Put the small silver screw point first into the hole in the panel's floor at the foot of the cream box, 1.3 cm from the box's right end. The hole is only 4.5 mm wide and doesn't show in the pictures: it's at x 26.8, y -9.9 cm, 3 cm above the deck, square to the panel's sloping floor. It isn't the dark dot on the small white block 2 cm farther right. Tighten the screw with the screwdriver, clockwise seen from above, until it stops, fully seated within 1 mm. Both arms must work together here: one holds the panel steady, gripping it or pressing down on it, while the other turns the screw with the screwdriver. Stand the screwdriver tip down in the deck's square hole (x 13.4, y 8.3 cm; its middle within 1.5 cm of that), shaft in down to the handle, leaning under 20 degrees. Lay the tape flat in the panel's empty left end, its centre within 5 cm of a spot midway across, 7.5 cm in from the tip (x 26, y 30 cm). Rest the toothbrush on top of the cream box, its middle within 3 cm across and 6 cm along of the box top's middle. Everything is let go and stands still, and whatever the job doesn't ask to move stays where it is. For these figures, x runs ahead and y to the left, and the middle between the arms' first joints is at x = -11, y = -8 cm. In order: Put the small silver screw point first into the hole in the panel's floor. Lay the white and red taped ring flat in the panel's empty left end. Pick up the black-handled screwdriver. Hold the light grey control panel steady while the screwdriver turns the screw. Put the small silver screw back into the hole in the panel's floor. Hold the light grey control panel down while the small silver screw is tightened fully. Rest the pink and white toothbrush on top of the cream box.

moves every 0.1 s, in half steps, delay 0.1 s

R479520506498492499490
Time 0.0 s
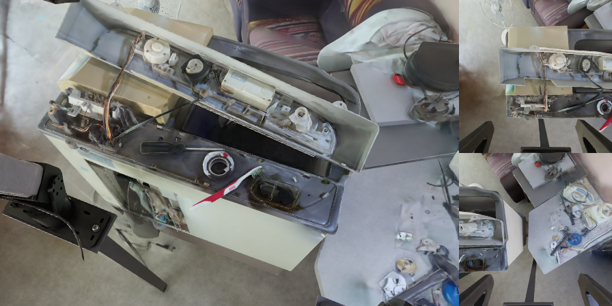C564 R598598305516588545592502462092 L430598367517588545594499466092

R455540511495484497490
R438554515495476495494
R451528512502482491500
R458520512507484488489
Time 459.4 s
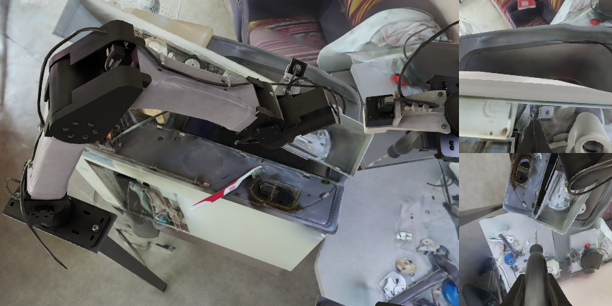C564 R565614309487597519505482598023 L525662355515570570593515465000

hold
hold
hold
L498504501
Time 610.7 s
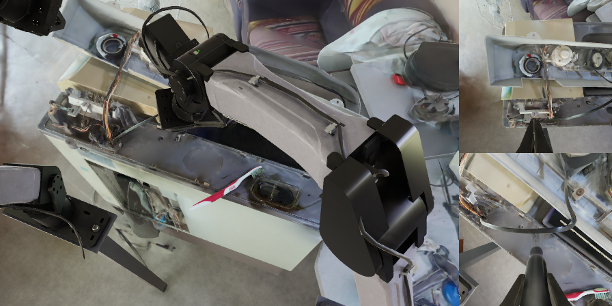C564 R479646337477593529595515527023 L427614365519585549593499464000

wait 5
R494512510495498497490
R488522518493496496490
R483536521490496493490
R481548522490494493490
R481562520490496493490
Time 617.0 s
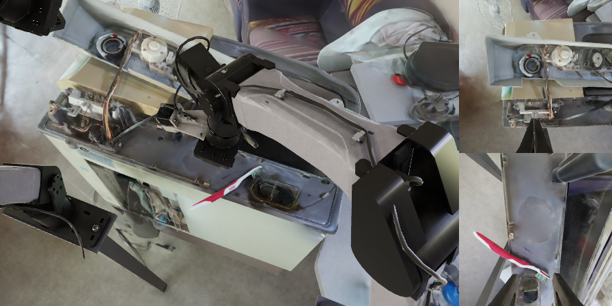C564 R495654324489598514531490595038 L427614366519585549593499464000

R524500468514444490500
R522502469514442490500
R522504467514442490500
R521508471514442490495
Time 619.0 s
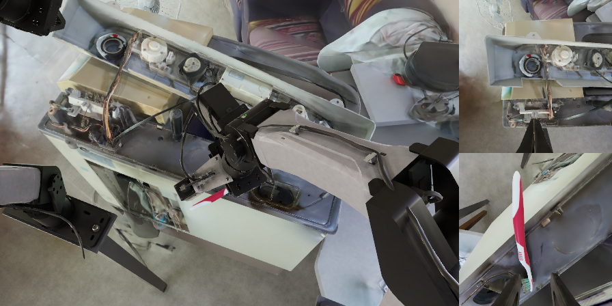C564 R501665317488598517452479585033 L427614366519585549593499464000

R510514483498498492500
R506506490
R503500497
R504500499
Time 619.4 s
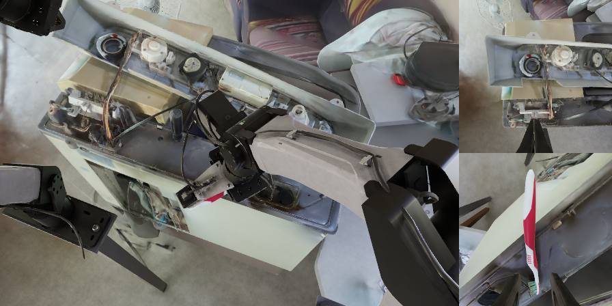C564 R502667315491598516450481584033 L427614366519585549593499464000

R503500497
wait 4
R499510502
R497522505
R497528505501498502500
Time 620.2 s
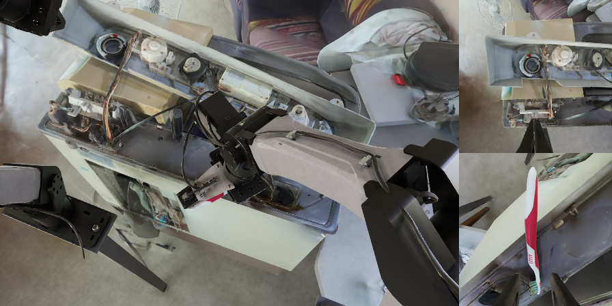C564 R502668315491598516450482584033 L427614366519585549593499464000

R495526505
R496526507
R494524510
R494526510
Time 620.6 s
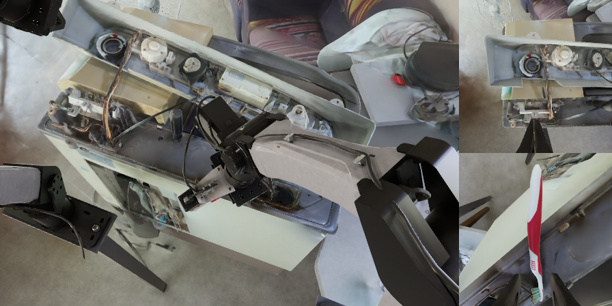C564 R502670314491598516450482584033 L427614366519585549593499464000

R496528507
R496528507
R496524507
R496518507
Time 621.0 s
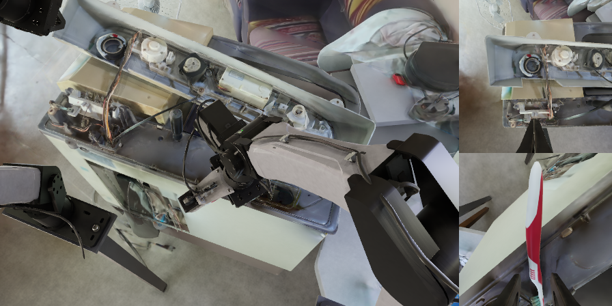C564 R502673315491598516450482584033 L427614366519585549593499464000

R498514507
R499512504500496500495
R501512504500496500495
R501512504498498499492
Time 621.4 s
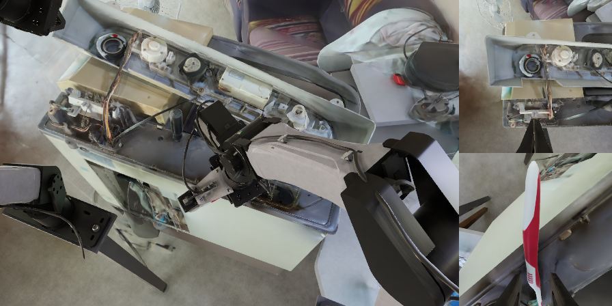C564 R502674315491598517449481584030 L427614366519585549593499464000

R501510504498498499492
R499508502498498501492
R497500505501500502492
R495500505501500502492
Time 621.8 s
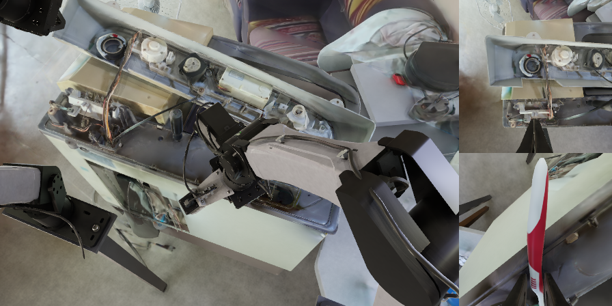C564 R502675315492598516448482583019 L427614366519585549593499464000

R497500503501500502492
R499498502500500500494
R499498502500500500494
R499498502500500500495
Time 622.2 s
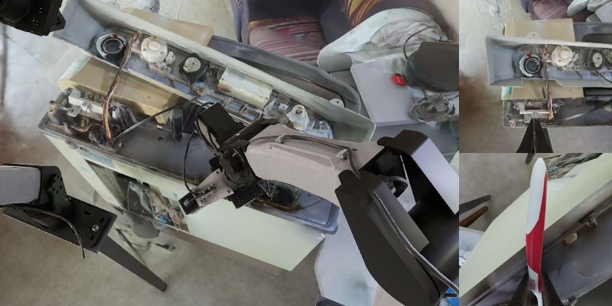C564 R502675315491598516448482583013 L427614366519585549593499464000

R499498502500500500506
hold
hold
hold
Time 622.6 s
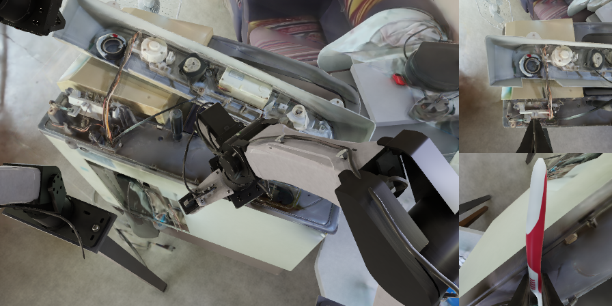C564 R502675315491598516448482583013 L427614366519585549593499464000

hold
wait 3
R499470502506504507500
R499442504511506511500
R502416514513520511500
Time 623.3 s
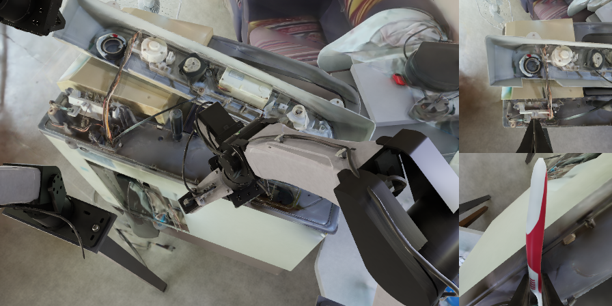C564 R501675316491598516448482583013 L427614366519585549593499464000

R507392523514534513500
R513386530511548509500
R521390529506556507500
R529404529503558503500
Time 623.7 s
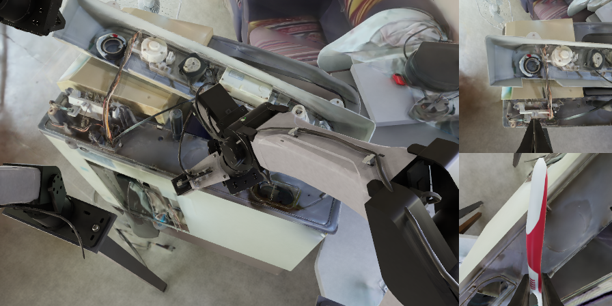C564 R500663321487596523460474588013 L427614366519585549593499464000

R535414530503560503500
R539428537505560503500
R539440543505560503500
R537456552505560503500
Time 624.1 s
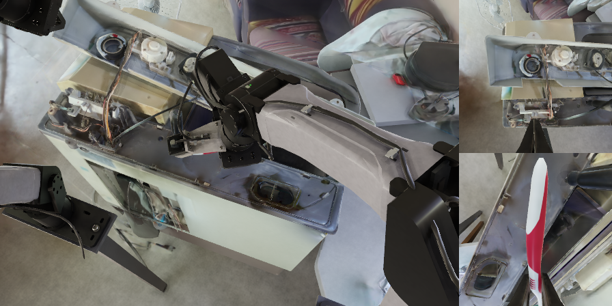C564 R501651328490595529485470594013 L427614366519585549593499464000

R533472559505560503500
R534484563505558503500
R534486563505558503500
R533484572507558502500
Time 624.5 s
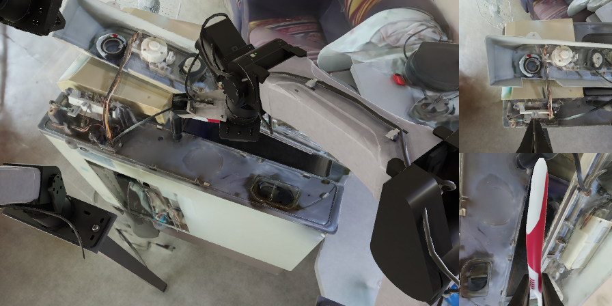C564 R504647339495594534511467594013 L427614366519585549593499464000

R530486579507556504500
R526492555504542501500
R527508551502532499500
R525514551501524498500
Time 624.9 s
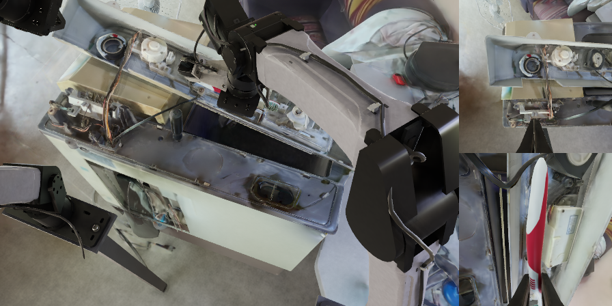C564 R507646351500593537532465588013 L427614366519585549593499464000

R518512543501518498500
R518518543501514498500
R516516535501510498500
R513514538503508497500
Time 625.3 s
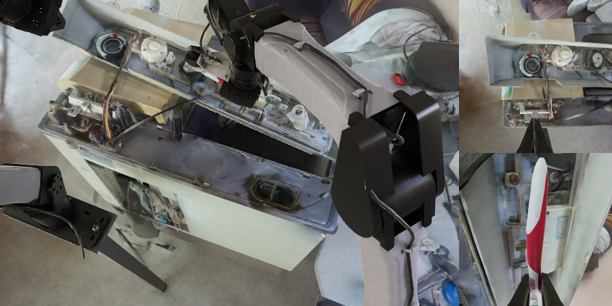C564 R508649358502593537537465586013 L427614366519585549593499464000

R512510528501506498500
R512512521
R509510516
R508510514
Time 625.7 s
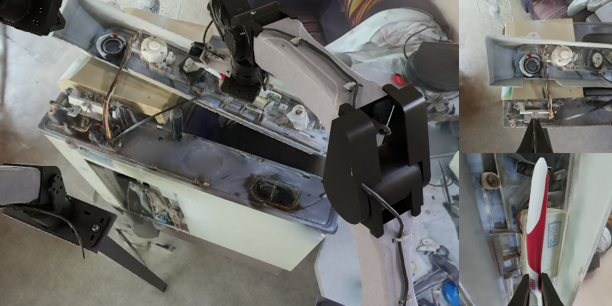C564 R510652362503593536539466585013 L427614366519585549593499464000

R506508515
R504508515
R503508518506502500500
R502510520506502500500
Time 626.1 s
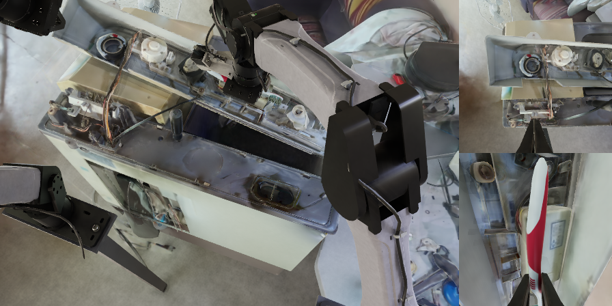C564 R511655363504594535539466586013 L427614366519585549593499464000

R504512520506502500500
R502510516
R502504514506502500500
R501502510
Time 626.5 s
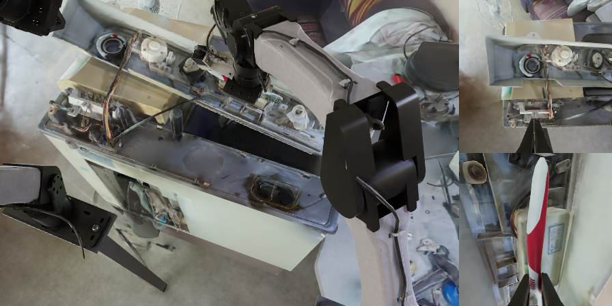C564 R511656364504593535540466585013 L427614366519585549593499464000

R503502510
R502502508
R502502508
R504504505
